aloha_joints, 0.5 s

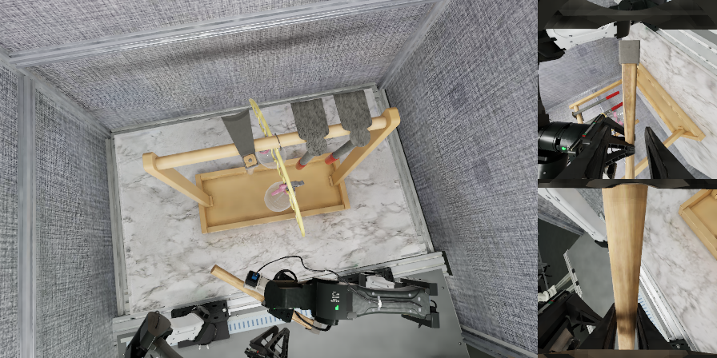R joints 75 85 98 -69 -14 27, 48 50 307, -10 58 -81, 78 -46 -43, 24. L joints -131 75 75 -77 -64 36, -37 31 301, 62 -67 -42, 0 54 -84, 47. Camera 179 16 1168, 22 -4 -97, -18 -98 0
[-2.284, 1.309, 1.314, -1.350, -1.121, 0.625, 0.51, 1.316, 1.476, 1.708, -1.210, -0.246, 0.464, 0.26]

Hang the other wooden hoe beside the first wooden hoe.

[-2.284, 1.311, 1.315, -1.345, -1.117, 0.626, 0.52, 1.316, 1.460, 1.708, -1.199, -0.246, 0.464, 0.00]
